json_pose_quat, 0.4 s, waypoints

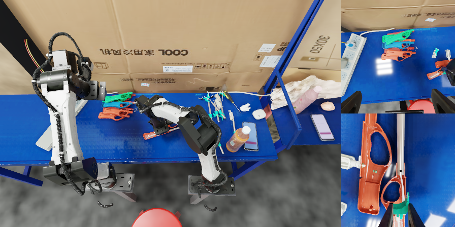R 250 7 39, 2 -14 -99, -93 -36 3, 19. L 278 272 312, 47 -2 -88, 0 -100 2, 94. Camera -155 -32 951, 48 0 -88, 3 -100 2
{"right": {"position": [0.250, 0.007, 0.039], "rotation": [0.051, 0.822, -0.565, 0.048], "gripper": 0.019}, "left": {"position": [0.278, 0.272, 0.312], "rotation": [0.008, 0.970, 0.000, 0.243], "gripper": 0.094}}

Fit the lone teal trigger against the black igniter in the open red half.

{"right": {"position": [0.254, 0.010, 0.031], "rotation": [0.040, 0.824, -0.563, 0.048], "gripper": 0.014}}
